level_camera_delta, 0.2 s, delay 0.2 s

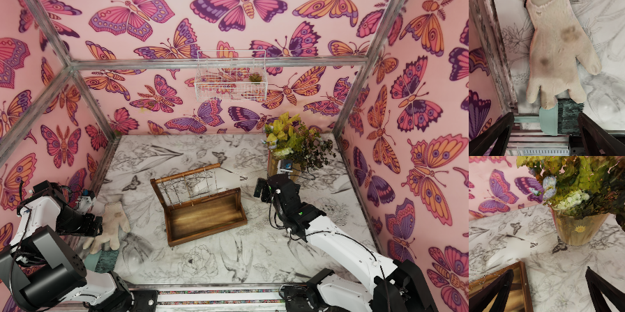R 127 696 449, -6 52 85, 98 21 -5, 95. L -515 786 315, -3 100 9, 100 3 -4, 84. Camera 885, -1 77 63, 100 1 0

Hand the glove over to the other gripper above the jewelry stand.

R500500500500500500500 L493512491493506496501
